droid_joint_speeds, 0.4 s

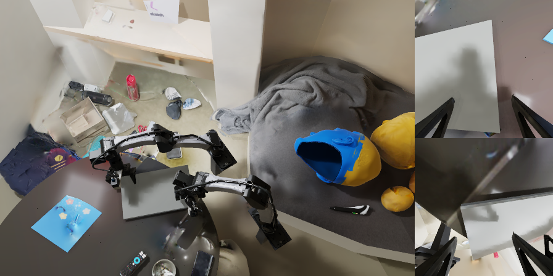R joints 131 105 81 -50 1 -118, -262 80 50, -19 22 -96, -91 34 25, 91. L joints 162 152 150 -94 -35 -82, -484 288 38, -11 -58 -80, -89 41 -18, 92. Camera -489 -466 1821, 23 38 -90, 85 -53 0

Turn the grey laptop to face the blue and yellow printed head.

[-0.01, 0.00, 0.00, -0.01, 0.00, -0.01, 0.01, 0.00, -0.02, -0.03, 0.01, 0.00, 0.00, 0.00]
